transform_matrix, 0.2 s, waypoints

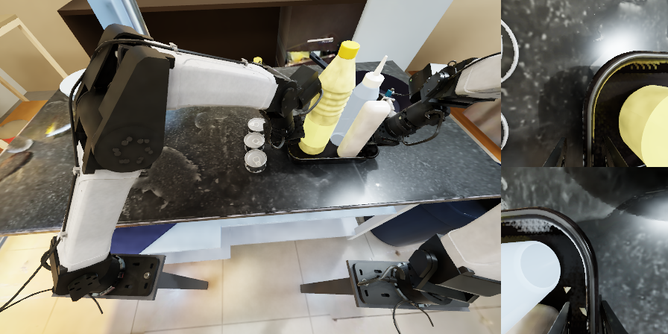R 369 -335 28, 27 27 -92, 4 -96 -27, 29. L 360 -89 32, 30 -23 -92, 5 -96 26, 34. Camera -21 2 459, 56 3 -83, 3 -100 -1
right matrix: 0.961 0.042 0.272 0.369 -0.034 -0.962 0.270 -0.335 0.273 -0.269 -0.924 0.028; gripper: 0.029
left matrix: 0.951 0.054 0.304 0.360 0.129 -0.964 -0.231 -0.089 0.281 0.259 -0.924 0.032; gripper: 0.034

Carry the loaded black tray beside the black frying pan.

right matrix: 0.960 0.042 0.277 0.370 -0.036 -0.962 0.271 -0.342 0.278 -0.271 -0.922 0.053; gripper: 0.030
left matrix: 0.951 0.056 0.303 0.359 0.130 -0.965 -0.229 -0.083 0.279 0.258 -0.925 0.057
